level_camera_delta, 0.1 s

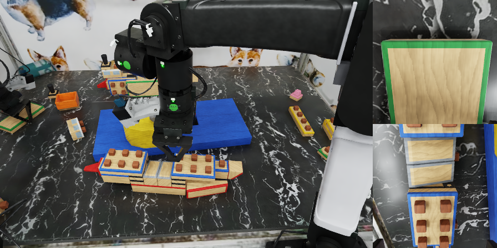R -16 352 340, 1 100 0, 9 -1 100, 82. L -534 487 584, 9 98 17, 92 -2 -38, 89. Camera 505, 0 67 74, 100 0 0

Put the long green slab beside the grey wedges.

R500500500500500500501 L502501501500500500501
